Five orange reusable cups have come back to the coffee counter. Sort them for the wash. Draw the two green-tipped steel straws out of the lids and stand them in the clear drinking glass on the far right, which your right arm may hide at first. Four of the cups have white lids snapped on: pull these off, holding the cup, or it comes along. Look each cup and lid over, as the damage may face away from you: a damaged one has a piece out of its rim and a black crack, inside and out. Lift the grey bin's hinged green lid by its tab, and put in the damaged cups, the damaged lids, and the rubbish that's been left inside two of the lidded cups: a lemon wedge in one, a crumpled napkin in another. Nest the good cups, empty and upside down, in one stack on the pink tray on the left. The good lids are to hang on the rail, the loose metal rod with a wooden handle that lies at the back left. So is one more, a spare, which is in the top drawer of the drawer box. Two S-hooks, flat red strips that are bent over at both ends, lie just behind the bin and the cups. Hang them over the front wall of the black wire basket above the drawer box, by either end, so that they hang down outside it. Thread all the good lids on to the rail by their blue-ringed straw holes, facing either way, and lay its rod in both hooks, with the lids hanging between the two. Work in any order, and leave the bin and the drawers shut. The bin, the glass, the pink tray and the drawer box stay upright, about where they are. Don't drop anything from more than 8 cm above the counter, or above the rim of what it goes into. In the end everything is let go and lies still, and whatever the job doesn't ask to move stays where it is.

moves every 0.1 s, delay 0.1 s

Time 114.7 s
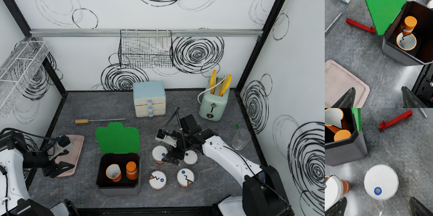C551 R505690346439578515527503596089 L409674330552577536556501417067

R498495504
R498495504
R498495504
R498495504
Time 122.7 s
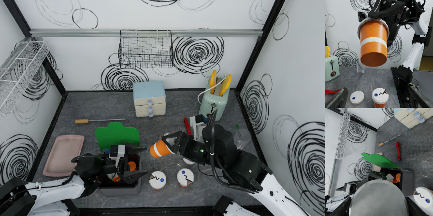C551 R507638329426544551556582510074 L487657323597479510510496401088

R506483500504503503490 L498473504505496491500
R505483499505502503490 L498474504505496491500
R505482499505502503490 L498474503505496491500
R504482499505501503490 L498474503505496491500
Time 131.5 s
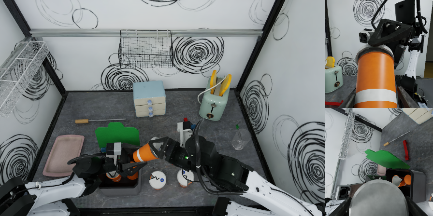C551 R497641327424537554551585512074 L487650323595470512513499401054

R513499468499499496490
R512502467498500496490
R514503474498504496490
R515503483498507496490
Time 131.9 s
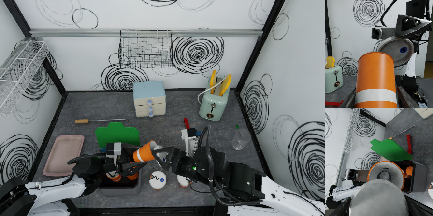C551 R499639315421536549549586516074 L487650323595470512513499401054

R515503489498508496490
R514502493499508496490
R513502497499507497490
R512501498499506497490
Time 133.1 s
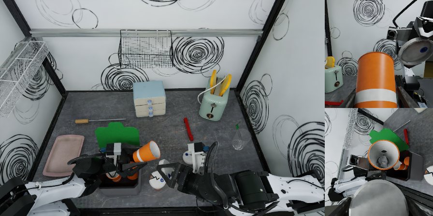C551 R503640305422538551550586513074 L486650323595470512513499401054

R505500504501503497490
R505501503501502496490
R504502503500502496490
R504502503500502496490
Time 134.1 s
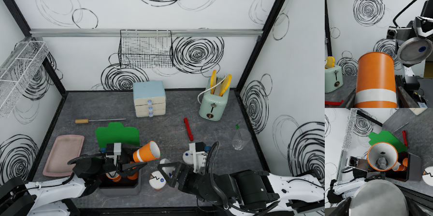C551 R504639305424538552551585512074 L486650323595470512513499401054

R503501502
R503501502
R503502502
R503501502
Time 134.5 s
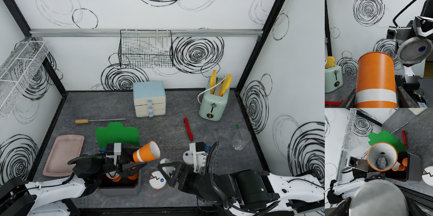C551 R504639305424539552551585512074 L486650323595470512513499401054

R502501502
R502501502
R502501502
R503501502
R503501502
R503501502 L494502501500499503490
R503501502 L489505502500499507490
R503504505501501497490 L481509501500500512490
R503507508502500496490 L478513499499501515490
R502510510502500494490 L479521498497502519490
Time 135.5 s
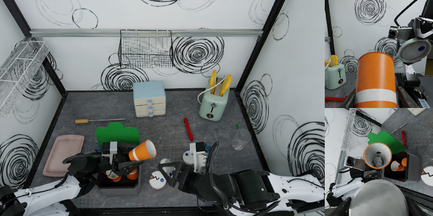C551 R504640306425539553552585511074 L482649324596474514515501401054

R500514509502498493490 L481527497495504521490
R498521509502496491490 L482529497494504521490
R496528511502495489490 L482524497494505520490
R495533515503494487490 L483518495496505518490
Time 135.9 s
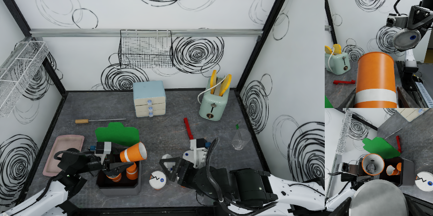C551 R506643311429543556557581511074 L474655325598491516516501401054

R493534516503492486490 L483515494497505517490
R492537519504491485490 L484515492497505516490
R491539520504490484490 L485515492497505515490
R490529513503490488490 L490511491497505511490
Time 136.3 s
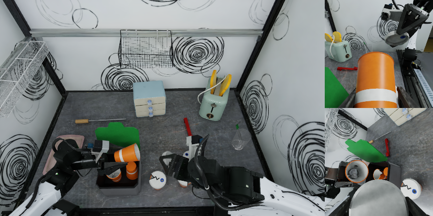C551 R507653319437552557569571512074 L468658326599506515515501401054

R490527513503490488490 L490509490498505510490
R490528517504490488490 L489508491498505510490
R493526516504492490490 L490504492499504508490
R494530518504492488490 L490503491500504509490
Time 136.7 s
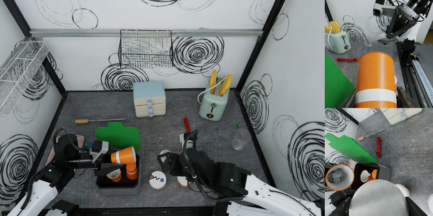C551 R506662325442560556578560517074 L464661326598517514515500401054

R493531519504492487490 L489506490498505510490
R494524518504493490490 L490503491499504508490
R494528520505494489490 L489503490499504509490
R494530522505493488490 L488506488498505511490
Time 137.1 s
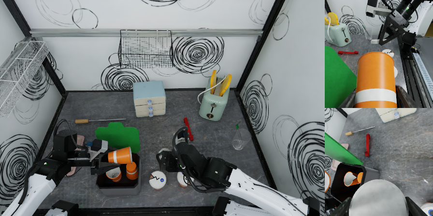C551 R505672331450567555585548520074 L461663326595527514514500401054

R495526520505494490490 L489502489499504509490
R496529522504495488490 L486503490499504513490
R496529523505494488490 L483508489497503517490
R496526521505495490490 L485507490498503516490
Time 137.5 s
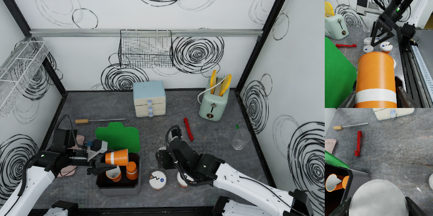C551 R504680338457571555590536525074 L457665326592537511512499401054

R498529523505495488490 L485507488498503518490
R498530525506496487490 L485509486496503521490
R499525524505497489490 L486506488496502518490
R500529525505497488490 L486506489496502521490
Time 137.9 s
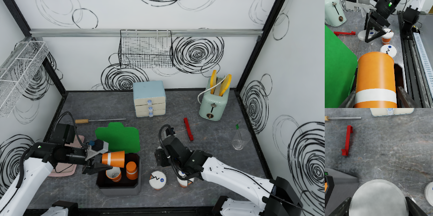C551 R503690344465575556593523528074 L453667326584553510512500401054

R501529527506496487490 L485508488495502523490
R501523521505497490490 L488505489496502518490
R501523519505497491490 L488506490495501520490
R500521518505497492490 L487507489495501523490
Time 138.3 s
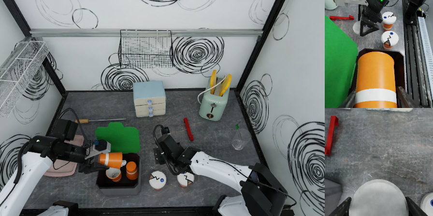C551 R503698351473578557594510531074 L449669326573568509512501401054

R501525517504498493490 L488506490495501527490
R503529513503499493490 L487506492495499529490
R503526510503499496490 L486506492495498530490
R502524508503499497490 L486506493495496530490
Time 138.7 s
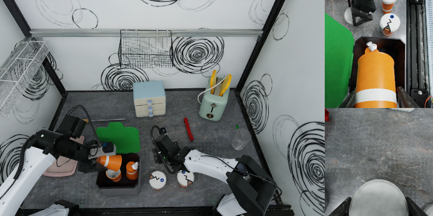C551 R503705355477578559594503533074 L448671325555583506508502400054

R502524506 L486505493496496531490
R502523504 L486504493496495529490
R503518502 L486503494497495523490
R503516502 L485501494497495520490
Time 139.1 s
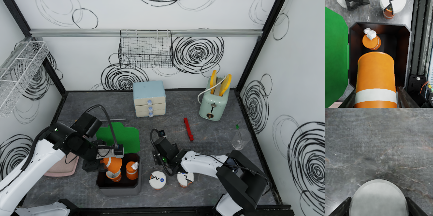C551 R502712356479578559594500534074 L448673325531595505508503400054

R502514502 L486499493498496517490
R503516501 L489498493498498515490
R504517500 L490498492498498514490
R504513500 L491497492497498511490
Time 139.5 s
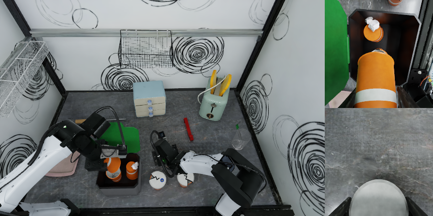C551 R502714357478577560594501534074 L446674326517598506510504401054

R504513500 L491497493498499510490
R504513500 L491496493498499509490
R505514499 L492496492498500509490
R506513498 L493496492498500507490
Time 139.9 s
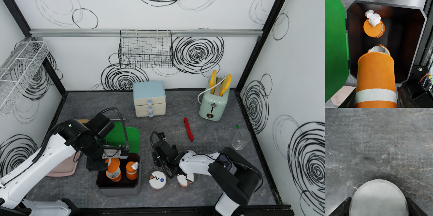C551 R502716357478576560594501534074 L446674326510599506511505401054

R505509499 L493495492498500505490
R505508499 L493495492498500504490
R505508499 L494495492497500504490
R505508498 L494495492497500503490
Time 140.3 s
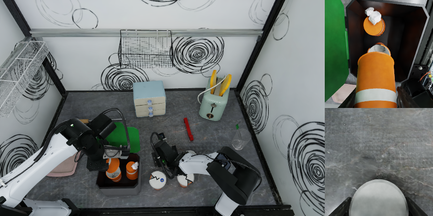C551 R502717357477576561594501534074 L445674326508600506512505401054

R506508498 L494495492498501503490
R506508498 L494495492498501503490
R506508498 L494495492498501503490
R506508498 L494495492498501503490
R506508498 L494496492498501503490
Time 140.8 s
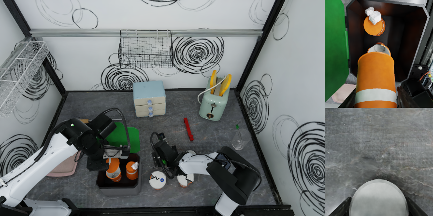C551 R502717357477576561594501534074 L445674326508600506512505401054

R505507498 L494495492498501503490
R503504499 L495496493498501503490
L496496493
L496496494
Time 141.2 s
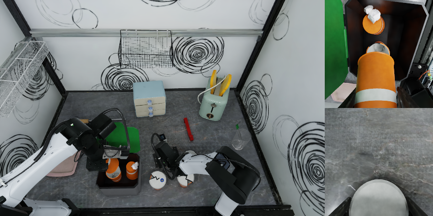C551 R503719356478577560594500534074 L445674326507600505512504401054

L496497494
L496497494
L497497494
L497497494
L496497494
L496497495
L496497495
L496497494
L496497495
R500501500500500500517 L489496495499499503490
R500500500500500500517 L481496495501498503490
R500500500500500500513 L468495494503497505490
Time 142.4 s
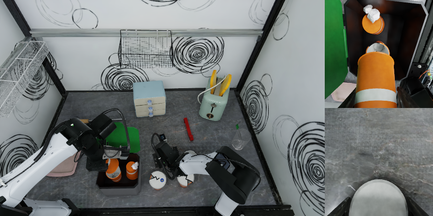C551 R503719356478577560594500534082 L444674326506600505512505401054

L456494492504496506490
R500496500 L449495490505496508490
R500491500 L447497489504497509490
R501487500 L450499489503498510490
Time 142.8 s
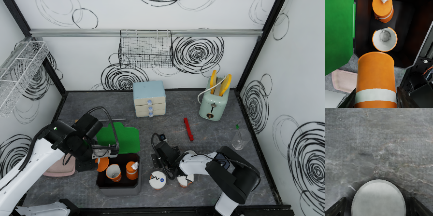C551 R503719356478577560594500534089 L433671326504599513520512403054

R500478500 L450500492503499510490
R499469501 L450501494502500510490
R497463502 L451501495502501510490
R498461500501499501500 L454504499500502510490
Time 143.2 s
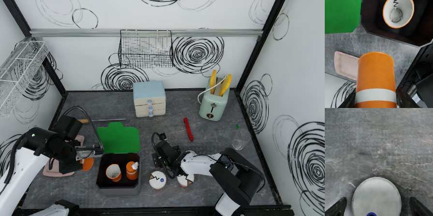C551 R504716356479577560594499534089 L418671325496598519526519406054

R502463495500498500500 L456507503499503510490
R505466492 L459509507498504509490
R508468487499496500500 L462511514496505508490
R509469484498494500500 L464514520495506508490
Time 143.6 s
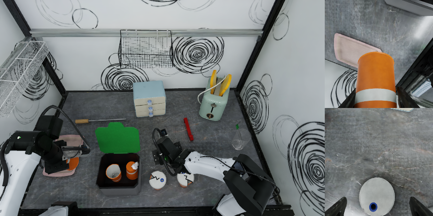C551 R504706355478576561594499535089 L403672327487597519529522407054

R511470480498493500500 L465516524494506508490
R507479483498494500500 L476512517496506506490
R509481480498494500500 L479512518494506506490
R512481477497493499500 L479515520492505505490
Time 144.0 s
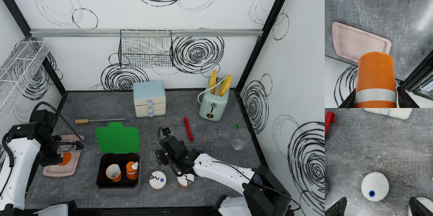C551 R507698352475575561592500539089 L394677334482597514526519405054

R515478473497491499500 L475519525490504506490
R518478468497490499500 L473518531491503506490
R520482466497490498500 L474514533492504507490
R520487465496490498500 L476511530492504506490
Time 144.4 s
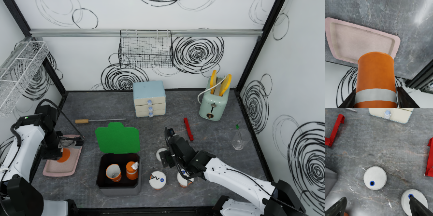C551 R511690346470574560590500545089 L387684342478598504523509403054

R522493461495489497500 L477513527492503506490
R525496458495487497500 L477515525491503506490
R521500464495489497500 L482511517493502505490
R522503462495488497500 L486514511494502504490
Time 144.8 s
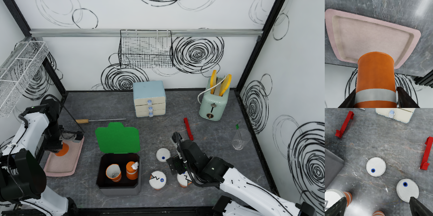C551 R518685337464574558585500552089 L381690353474597497521503402054

R522507460495487497500 L489516504495502503490
R519508465495489497500 L492513501496502502490
R518509466495490497500 L494518499496501502490
R515511469495490497500 L497521495496501501490
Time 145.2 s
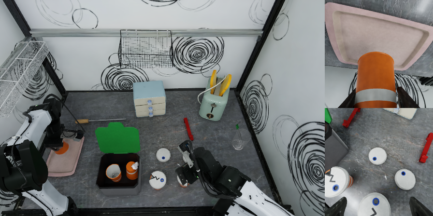C551 R524684328460574555580499560089 L378694356472596496520502402054

R516514469495490497500 L498523493495501501490
R514511473495491498500 L498523493496501500490
R510508477496492499500 L498520495496501501490
R507507480496493499500 L498518494496501501490
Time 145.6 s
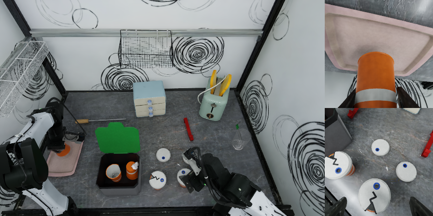C551 R529686322458575551576499565089 L378701356471596495520501402054

R506507481496494499500 L498515495496501500490
R505506484496495500500 L499513493496501500490
R504505485497496500500 L499513493496501500490
R504505486497496500500 L499513492496501500490
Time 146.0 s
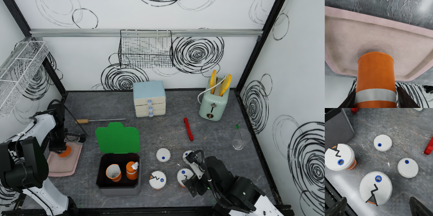C551 R531687319457576549574499567089 L378704357471596496520502402054

R504504486497496500500 L499514492495501500490
R503503488497496500500 L499512492495501500490
R502503489497496500500 L499509492495501500490
R501503491497497501500 L499506491495501500490
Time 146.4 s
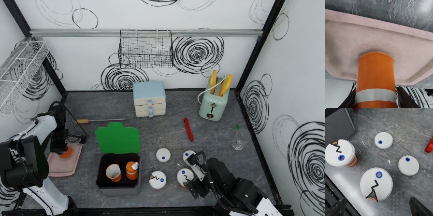C551 R532688317457576548573498569089 L378707357471596496520502402054

R500502492498497501500 L499504491495501500490
R500502492498497501500 L499504490495501500490
R499501492498497501500 L499504490495501500490
R499501492498497501500 L500504490495501500490
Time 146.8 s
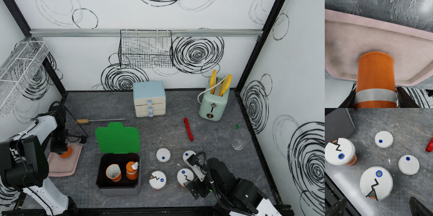C551 R532688317457576548572498569089 L378707358471596497520503402054

R499501492498498501500 L500504489495501500490
R500501493498498501500 L500504489495501500490
R500501493498498501500 L500504489495501500490
R500501493 L499503490495501500490
R500501493498498501500 L499503490495501500490
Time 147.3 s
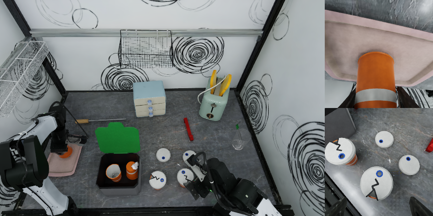C551 R532688317456576547572498569089 L378707357471596497520503402054

R500501493498498501500 L499503490495501500490
R500501493498498501500 L499503490495501500490
R495506499 L499503490495501500536
R490512505498499501500 L500503491495501500536
R485519511 L500502492496501500528
R480522517499500503500 L501502493496500499500
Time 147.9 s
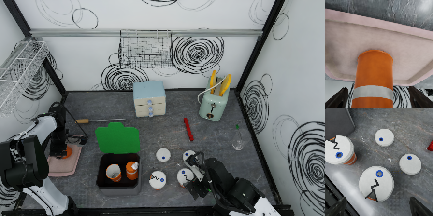C551 R531692318458578546572498569089 L377708357470595496519502402088

R482521514501500504500 L502493493497500499500
R485518511503500505500 L502484493497500499500
R488513507503500506500 L502469495
R490510504503500506500 L501455499
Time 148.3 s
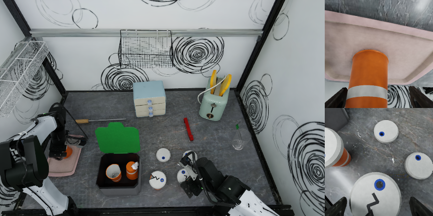C551 R529702321460580544572498569089 L378707355471595492519498402088

R491504502502499506500 L501459499
R493499501502499505500 L505463496501499497500
R493494501502499505500 L509467493500498494500
R494494500501499504500 L515471497503496489500
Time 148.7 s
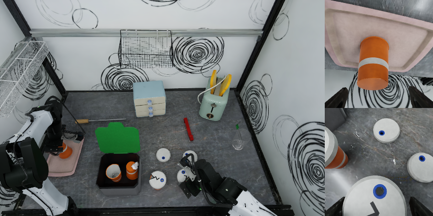C551 R528705322459579545573498569089 L377697356471595493519499402088

R495495499501499503500 L521474501506494484500
R496496499500499503500 L528478501509492479500
R496496498500499503500 L532478503510490476500
R496496498500499503500 L535476501512489474500
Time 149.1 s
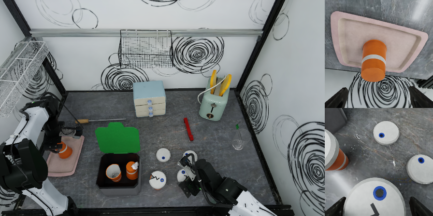C551 R527705322458578546573498569089 L381692357483598495523500403088

R496496498500499503500 L536475501513489473500
R496496498 L537475493513489472500
R496496498 L538475488513489472500
R496496498500499503500 L540477478512489471500
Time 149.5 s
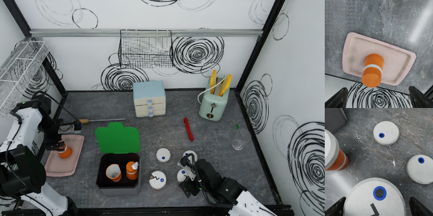C551 R527705322458578546573498569089 L388686356504600506533504406088

R496496498500499503500 L541479472511490470500
R496496498 L540479468511490471500
R496496498 L538479466511491472500
R496496498500499503500 L533481473509494477500
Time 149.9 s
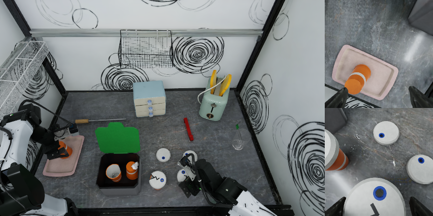C551 R527705322458578546573498569089 L396682346526595518544505411088

R496496498 L530482476508495479500
R496496498 L528484480508496481500
R496496498 L526486479507497482500
R496496498 L523486483507498485500
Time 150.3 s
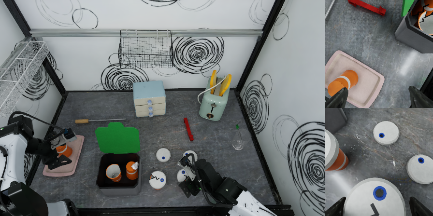C551 R527705322458578546573498569089 L402679338538589526552503415088

R496496498 L520487487506499487500
R496497498 L519488489505499488500
R497498498 L517489490505500489500
R497498498 L516489491505500489500
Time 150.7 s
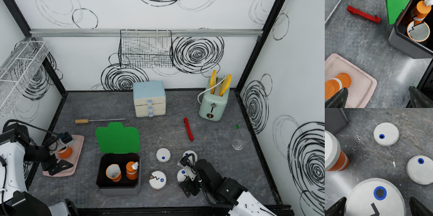C551 R527704322457577546573499569089 L405677333544584531555502416088

R498499499 L515490491505500490500
R498499499 L514491494504500491500
R498499499 L514490494504500492500
R498499499 L514490494504500492500
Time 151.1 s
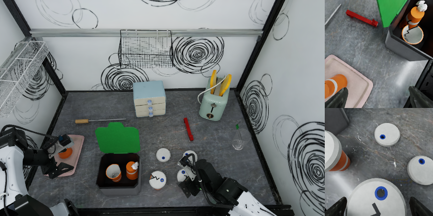C551 R527704322456577546572500569089 L406677331548582533555501417088

R498499499 L513491494504500492500
R498499499 L512491496504500493500
R498499499 L511492498503500493500
R498499499 L510492500503500494500
